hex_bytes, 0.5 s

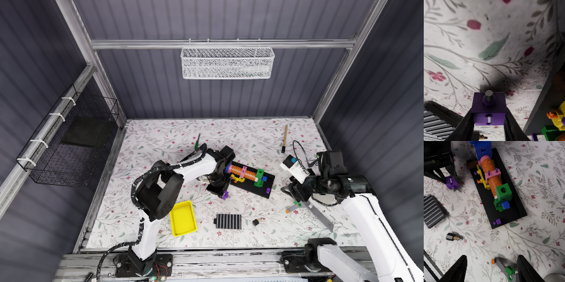R 283 685 350, -42 80 42, 70 0 71, 60. L 47 837 390, 23 97 -11, 49 -2 87, 34. Camera 872, 0 78 63, 100 0 0

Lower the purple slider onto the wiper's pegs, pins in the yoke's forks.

8008008008008008005D88177DB82881E8197FBFFF
